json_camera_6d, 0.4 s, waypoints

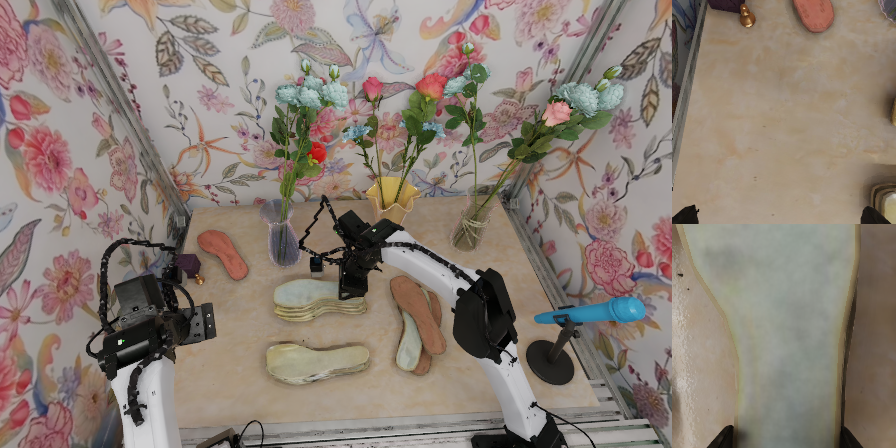R 17 168 885, -36 62 70, 2 -74 67, 51. L -304 203 707, -9 12 99, 98 -16 11, 81. Camera 883, -2 -65 -76
{"right": {"position": [0.017, 0.168, 0.885], "rotation": [-0.934, -0.254, -0.253, 0.021, -0.742, 0.670], "gripper": 0.051}, "left": {"position": [-0.304, 0.203, 0.707], "rotation": [-0.171, -0.980, 0.104, 0.981, -0.159, 0.112], "gripper": 0.081}}

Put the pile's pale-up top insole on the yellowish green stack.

{"right": {"position": [0.022, 0.166, 0.888], "rotation": [-0.936, -0.248, -0.248, 0.021, -0.746, 0.666], "gripper": 0.074}, "left": {"position": [-0.262, 0.190, 0.698], "rotation": [0.065, -0.993, -0.097, 0.996, 0.071, -0.052], "gripper": 0.082}}
